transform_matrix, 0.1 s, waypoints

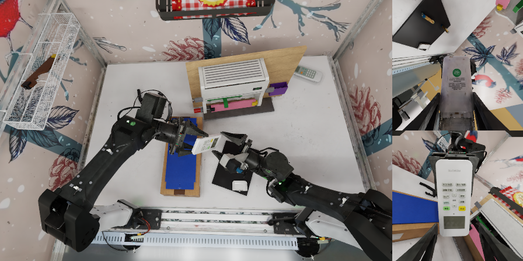R 234 -12 197, 50 86 2, 65 -40 64, 69. L 223 45 232, -14 -91 -39, 67 -38 64, 54. Camera 0 5 853, 39 8 -92, 3 -100 -8
right matrix: -0.565 0.654 0.502 0.234 0.308 -0.398 0.864 -0.012 0.765 0.643 0.023 0.197; gripper: 0.069
left matrix: 0.725 0.674 -0.141 0.223 0.171 -0.375 -0.911 0.045 -0.667 0.636 -0.388 0.232; gripper: 0.054

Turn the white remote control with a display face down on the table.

right matrix: -0.555 0.671 0.492 0.222 0.316 -0.378 0.870 -0.046 0.770 0.638 -0.002 0.196
left matrix: 0.724 0.676 -0.139 0.222 0.170 -0.370 -0.913 0.045 -0.669 0.638 -0.383 0.232; gripper: 0.014
